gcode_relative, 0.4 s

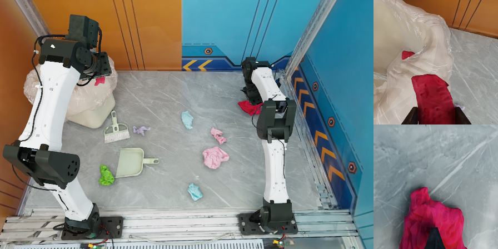R 511 -357 42, 6 -37 -93, -97 -24 4, 0. L 437 269 328, 62 15 -77, 25 -97 1, 39. Camera -110 1 851, 53 -3 -85, -3 -100 2

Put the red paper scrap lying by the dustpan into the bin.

T1 G91 G1 X-0.3 Y0.0 Z0.0
T2 G91 G1 X26.3 Y47.3 Z11.9 A-0.4 B-2.2 C1.9 S35.1
